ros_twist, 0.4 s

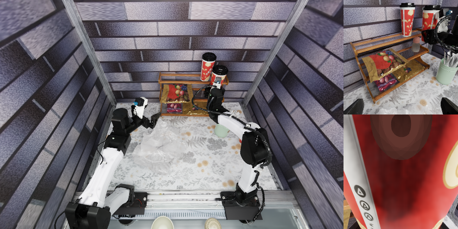R 569 -211 337, 95 -31 0, -31 -95 -1, 68. L 340 168 371, 78 -61 -13, -62 -79 0, 95. Camera -125 69 899, 64 0 -77, 0 -100 0

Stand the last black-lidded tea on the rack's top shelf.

right_twist: {linear: {x: 0.168, y: -0.134, z: 0.112}, angular: {x: 0.02, y: -0.06, z: 0.48}}
right_gripper: {position: 0.066}
left_twist: {linear: {x: 0.000, y: 0.000, z: 0.000}, angular: {x: 0.00, y: 0.00, z: 0.00}}
left_gripper: {position: 0.095}
